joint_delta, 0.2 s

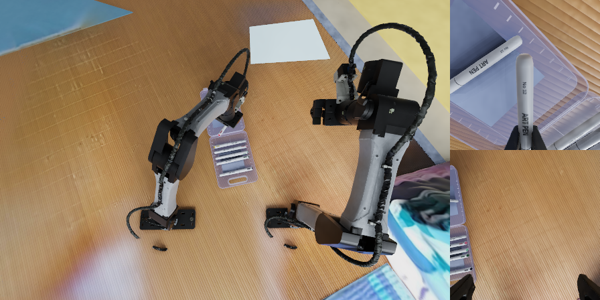R joints -12 77 98 -83 -5 -11, 279 -277 300, 47 -1 -88, 0 -100 1, 93. L joints -32 121 97 -60 0 4, 363 6 53, 8 -5 -100, -58 -81 -1, 11. Camera -14 19 878, 30 0 -95, -1 -100 0

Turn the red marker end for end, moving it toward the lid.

L521537553466500442493
